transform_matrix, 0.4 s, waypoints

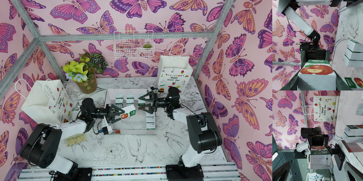R 316 -80 238, -1 100 -1, -3 -1 -100, 92. L 248 25 235, -10 -100 -1, -3 2 -100, 50. Camera -133 -40 919, 62 -1 -78, -3 -100 -1
right matrix: 1.000 -0.027 -0.012 0.316 0.012 -0.007 1.000 -0.080 -0.028 -1.000 -0.007 0.238; gripper: 0.092
left matrix: -0.995 -0.033 -0.096 0.248 0.095 0.016 -0.995 0.025 0.035 -0.999 -0.013 0.235; gripper: 0.050

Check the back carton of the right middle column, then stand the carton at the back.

right matrix: 0.999 -0.032 -0.018 0.306 0.018 -0.011 1.000 -0.064 -0.032 -0.999 -0.011 0.236; gripper: 0.082
left matrix: -0.995 -0.021 -0.097 0.249 0.097 0.019 -0.995 0.024 0.022 -1.000 -0.016 0.237; gripper: 0.040
